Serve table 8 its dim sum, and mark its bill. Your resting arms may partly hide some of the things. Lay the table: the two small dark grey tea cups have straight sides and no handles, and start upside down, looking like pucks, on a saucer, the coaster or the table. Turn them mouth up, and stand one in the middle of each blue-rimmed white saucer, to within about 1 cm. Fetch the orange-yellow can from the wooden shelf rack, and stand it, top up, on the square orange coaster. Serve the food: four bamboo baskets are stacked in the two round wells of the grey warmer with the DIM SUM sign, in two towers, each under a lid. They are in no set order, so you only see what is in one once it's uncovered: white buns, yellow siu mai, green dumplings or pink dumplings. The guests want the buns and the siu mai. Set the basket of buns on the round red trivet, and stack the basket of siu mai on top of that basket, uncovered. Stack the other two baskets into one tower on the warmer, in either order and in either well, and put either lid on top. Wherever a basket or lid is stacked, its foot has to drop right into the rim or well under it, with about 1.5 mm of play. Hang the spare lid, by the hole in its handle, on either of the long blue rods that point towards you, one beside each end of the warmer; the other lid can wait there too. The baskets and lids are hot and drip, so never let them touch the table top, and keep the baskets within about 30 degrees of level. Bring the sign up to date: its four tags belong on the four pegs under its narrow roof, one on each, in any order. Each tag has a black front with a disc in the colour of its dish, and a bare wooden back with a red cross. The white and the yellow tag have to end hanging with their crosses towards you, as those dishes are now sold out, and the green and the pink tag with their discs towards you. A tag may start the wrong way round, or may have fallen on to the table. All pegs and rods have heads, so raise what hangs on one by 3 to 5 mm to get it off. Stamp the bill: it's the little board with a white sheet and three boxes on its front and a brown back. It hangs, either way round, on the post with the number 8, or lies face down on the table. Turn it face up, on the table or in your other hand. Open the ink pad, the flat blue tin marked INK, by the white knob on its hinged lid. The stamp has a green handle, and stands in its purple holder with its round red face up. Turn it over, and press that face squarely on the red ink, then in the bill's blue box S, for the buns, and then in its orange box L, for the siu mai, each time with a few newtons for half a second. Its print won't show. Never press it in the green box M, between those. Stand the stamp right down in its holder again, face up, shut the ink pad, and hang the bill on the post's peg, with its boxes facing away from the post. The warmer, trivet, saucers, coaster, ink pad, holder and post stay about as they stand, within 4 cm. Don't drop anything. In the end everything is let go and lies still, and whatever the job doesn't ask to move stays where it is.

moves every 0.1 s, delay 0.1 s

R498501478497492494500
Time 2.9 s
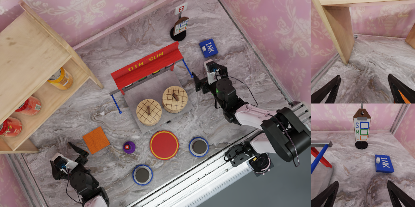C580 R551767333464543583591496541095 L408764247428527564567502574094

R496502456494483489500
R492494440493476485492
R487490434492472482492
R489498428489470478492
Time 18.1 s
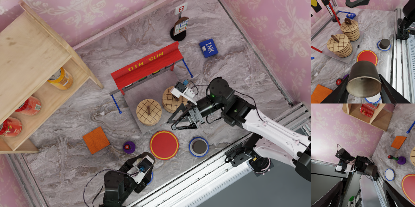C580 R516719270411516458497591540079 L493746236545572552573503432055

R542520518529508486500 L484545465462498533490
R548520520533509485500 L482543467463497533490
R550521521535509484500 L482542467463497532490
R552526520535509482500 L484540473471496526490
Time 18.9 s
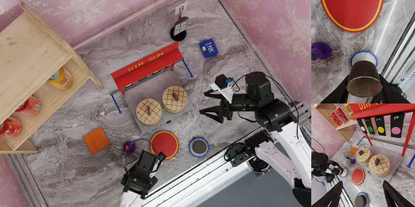C580 R546724290414549517536535586079 L489771224502600503572500430055

R538514522530507487500 L496512496498498502490
R524512513520502490500 L497509496497499502490
R513510507512499493500 L497506495497499502490
R506509503507497496500 L497503495497499501490
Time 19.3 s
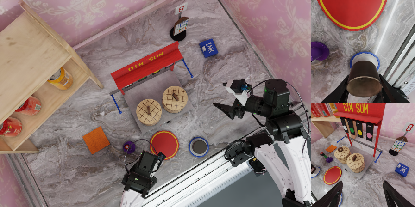C580 R557725296423550540548504588079 L489774224502600504572501431055

R504507501505498498500 L497502494497499501490
R502506500502498499500 L497502493497499501490
R499504498500497500500 L497502493497499501490
R497505497498496500500 L497502492497499501490
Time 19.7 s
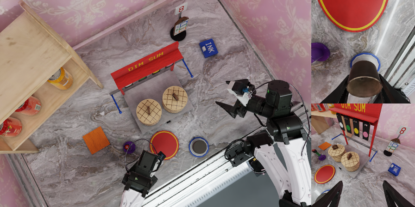C580 R559726297425549544549497587079 L489774225502600504572502431055

R496505496497496500500 L497501492497499502490
R496505496497497501500 L497501493496499502490
R496505496496497501500 L497501493497499501490
R496505496496497501500 L497501493497499501490
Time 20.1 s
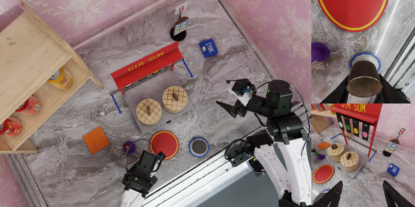C580 R559726298425549544549496587079 L489774225502600504572502431055

R496505495496497501500 L497501493496499501490
R496505495496497501500 L497501493496499501490
R496505495496497501500 L497501492496499501490
R496505495496496501500 L497501493496499501490
R496505495496496501500 L497501493496499501490
R496505495496497501500 L497501493496499501490
R496505495495497501500 L497501493496499501490
R496505495495497501500 L497501492496499501490
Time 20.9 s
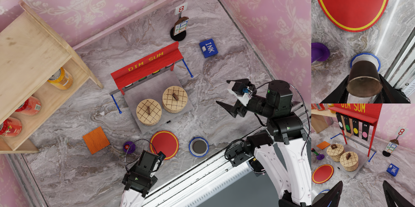C580 R559726298425549544549495587079 L489774225502600504572502431055

R496505495496497501500 L497500493497499501490
R496505495495497501500 L498500494
R496505495495497501500 L498500495
R496505495495497501500 L498500495
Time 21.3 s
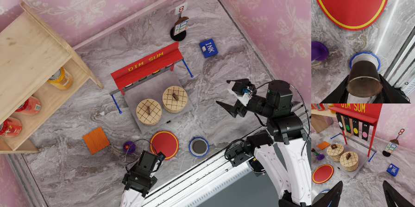C580 R559726298425549544549495587079 L489774224501600503572501431055

R496505495495497501500 L498500495
R496505495495497501500 L498500495
R496505496496497501500 L498500495
R497503496497498501500 L498500496
R498502496498498501500 L499500497
R498502496 L499500498
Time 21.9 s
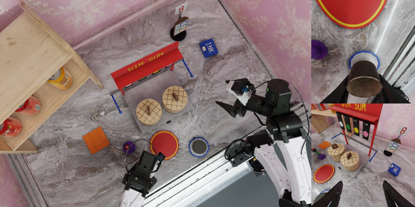C580 R559726298424549543548497588079 L489774223501600502573501431055

R499502496
R499502497
R499503497
R499502497
